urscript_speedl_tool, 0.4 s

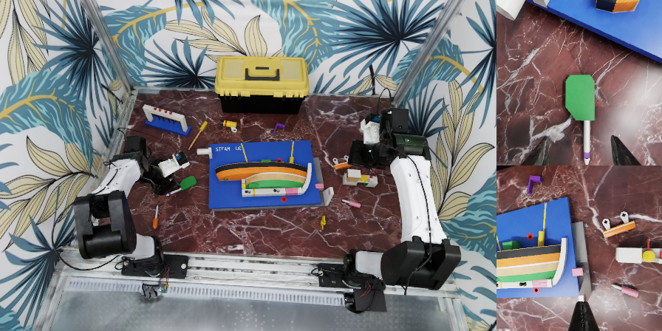R 313 754 460, -20 88 44, 96 26 -7, 0. L -247 910 461, 42 87 26, 48 3 -87, 53. Camera 979, 1 87 50, 100 -1 0

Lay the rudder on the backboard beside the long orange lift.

speedl(in_tool([0.000, 0.000, 0.000, 0.00, 0.00, 0.00]), a=5) # right
rq_move(255) # right
speedl(in_tool([-0.002, -0.004, 0.085, 0.00, -0.02, 0.00]), a=5) # left
rq_move(107) # left
